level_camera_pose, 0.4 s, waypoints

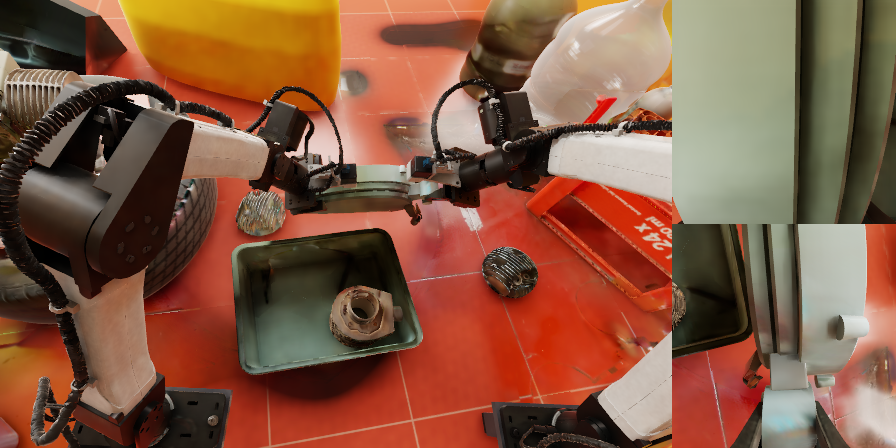R 224 527 371, -44 86 27, 3 -29 96, 32. L 5 574 385, 50 82 27, 6 28 -96, 66. Camera 797, 6 88 47, 100 -6 0
R556632343456586527503471596032 L501644346550582527506528404066

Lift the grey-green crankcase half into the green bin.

R548621335454581537501459591000 L483640328541580544517541410025
